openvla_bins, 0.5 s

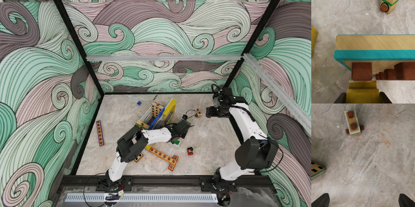R 384 78 827, 1 35 94, 100 -1 -1, 85. L 184 181 899, 37 -1 93, 86 37 -34, 39. Camera 876, -1 -65 -76

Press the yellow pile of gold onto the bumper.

128 128 128 128 128 128 226 128 130 129 128 128 128 0
